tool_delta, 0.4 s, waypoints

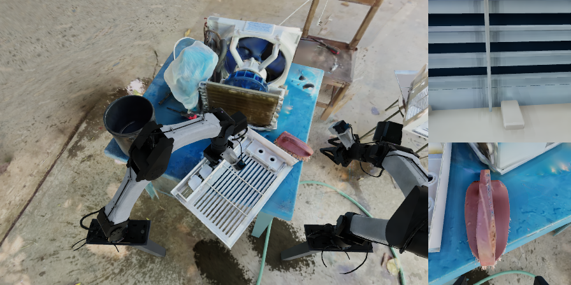R 401 745 416, -51 66 56, 72 -3 69, 51. L 3 836 412, -5 100 -4, -65 -6 -75, 52. Camera 872, -1 86 50, 100 1 0

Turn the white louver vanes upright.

R508488464507501500501 L503494506506501499501
